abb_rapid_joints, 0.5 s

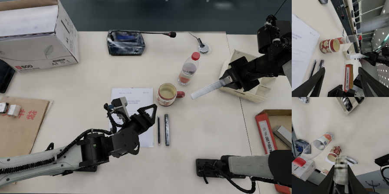R joints -2 93 94 -84 -16 57, 309 -275 221, 12 28 -95, -84 -49 -25, 25. L joints -72 70 34 9 -34 -90, 195 1 182, 75 -54 -38, 14 -44 89, 79. Camera 54 2 728, 34 2 -94, 4 -100 0
T_ROB_R: MoveAbsJ [-2.1,93.4,94.1,-84.1,-16.3,57.3], vmax, fine, tool0;
T_ROB_R: g_MoveTo 25.3;
T_ROB_L: MoveAbsJ [-72.5,70.3,34.0,8.9,-33.6,-90.2], vmax, fine, tool0;
T_ROB_L: g_MoveTo 79.2;

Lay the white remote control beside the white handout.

T_ROB_R: MoveAbsJ [-5.2,89.2,79.2,-81.8,-32.7,72.5], vmax, fine, tool0;
T_ROB_R: g_MoveTo 0.0;
T_ROB_L: MoveAbsJ [-81.1,96.4,36.6,48.1,-49.7,-97.1], vmax, fine, tool0;
T_ROB_L: g_MoveTo 77.8;
